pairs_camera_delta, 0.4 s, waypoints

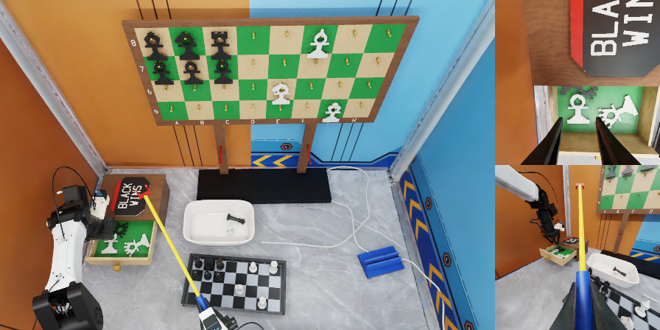R -112 354 858, -52 -69 50, 85 -45 26, 18. L -449 210 1072, -2 31 95, 100 2 1, 46. Camera 1129, -1 -57 -82

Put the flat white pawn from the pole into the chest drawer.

R: position x=-1 y=-1 z=+0 rotation rx=+0.2 ry=+0.1 rz=+0.0 grip=-18 | L: position x=+0 y=-15 z=-19 rotation rx=+3.4 ry=-7.7 rz=-24.1 grip=+11
